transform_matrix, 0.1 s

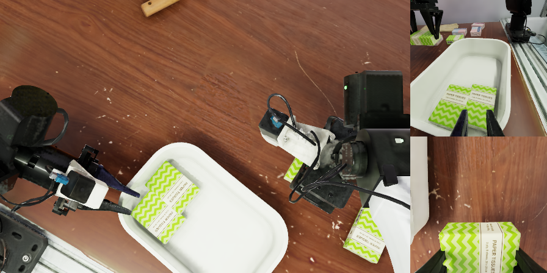R 326 -97 89, 2 17 -99, 100 -4 2, 63. L 146 118 78, 8 -95 -31, -100 -7 -6, 20. Camera 161 -7 774, 18 10 -98, 49 -87 0
right matrix: 0.032 0.999 0.024 0.326 0.985 -0.036 0.171 -0.097 0.171 0.019 -0.985 0.089; gripper: 0.063
left matrix: -0.035 -0.996 0.080 0.146 -0.309 -0.065 -0.949 0.118 0.950 -0.058 -0.305 0.078; gripper: 0.020

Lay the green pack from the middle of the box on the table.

right matrix: -0.002 0.999 0.035 0.356 0.984 -0.005 0.179 -0.116 0.179 0.034 -0.983 0.072; gripper: 0.056
left matrix: 0.007 -0.995 0.095 0.145 -0.358 -0.091 -0.929 0.122 0.934 -0.027 -0.358 0.065
